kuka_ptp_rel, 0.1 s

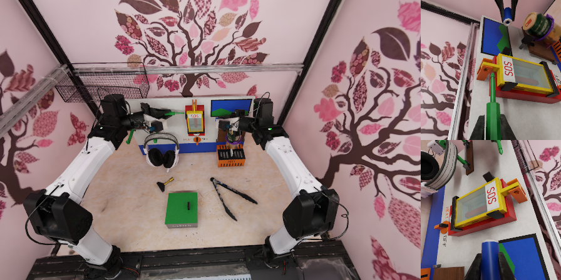R joints 7 93 91 -20 -45 -76, 444 -128 353, 56 78 -28, 55 -10 83, 16. L joints -10 100 98 -13 50 83, 453 86 383, 47 -86 -17, -34 0 -94, 13. Camera -73 -51 817, 66 -4 -75, -5 -100 1

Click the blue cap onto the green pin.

R: PTP_REL {A1 0.53, A2 1.28, A3 1.42, A4 -0.45, A5 -0.14, A6 -1.16}
R: GRIP(0.0)
L: GRIP(0.0)
